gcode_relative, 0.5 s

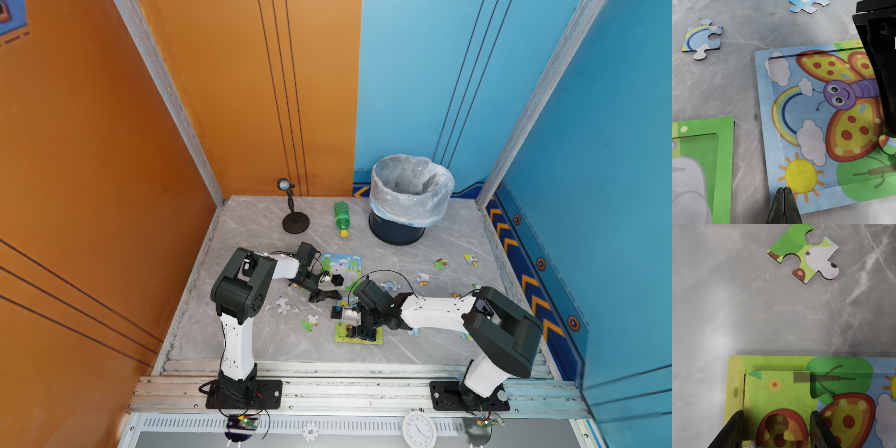R 175 13 27, 2 55 -84, 100 -6 -1, 39. L 283 49 19, -18 -79 -59, -97 23 0, 0. Camera -122 48 897, 64 1 -77, 1 -100 -1

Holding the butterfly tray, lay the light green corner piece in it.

T1 G91 G1 X0.1 Y0.1 Z0.9 A0.0 B0.0 C0.0 S35.3
T2 G91 G1 X0.0 Y0.0 Z-0.6
